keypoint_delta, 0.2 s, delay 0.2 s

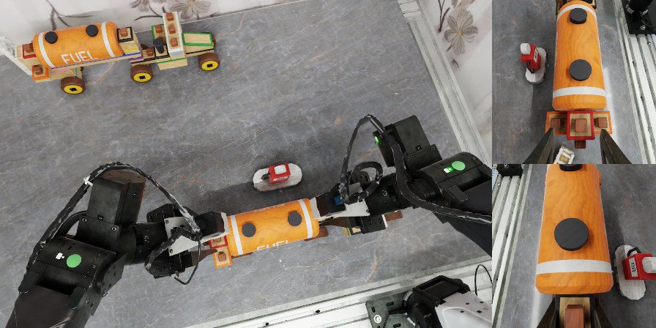R 141 631 81, -69 71 -17, -21 2 98, 31. L -67 598 37, 69 72 11, 20 -4 -98, 46. Camera 759, 0 96 27, 100 0 0

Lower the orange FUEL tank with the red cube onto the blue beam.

R500500500493501530507499470 L489475500505497500477521498
